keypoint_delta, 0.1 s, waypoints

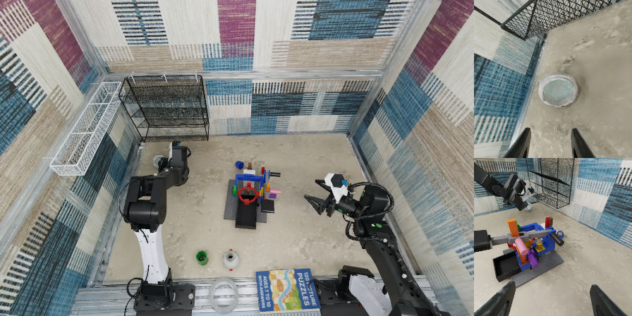R 250 691 399, -74 21 63, 65 1 76, 73. L -351 833 625, -64 50 59, 73 64 25, 39. Camera 915, -2 79 62, 100 2 0

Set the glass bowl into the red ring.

R500500500500502498499500499 L487505504488488503497495498
